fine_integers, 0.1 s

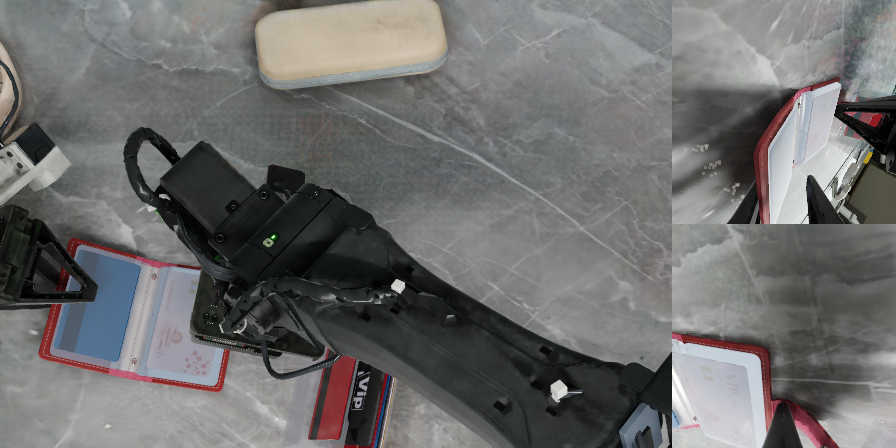R 339 66 15, 4 25 -97, -20 -95 -25, 0. L 371 206 44, -18 -68 -71, -13 -70 70, 31. Camera 156 1 752, 34 -2 -94, -6 -100 0
33925,6571,1497,-28708,3008,-223,0,37100,20594,4393,23590,-2438,-1535,3139

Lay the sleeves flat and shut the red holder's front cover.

33830,6498,1299,-28761,3017,-159,40,37081,20167,5475,23603,-2545,-1299,3172
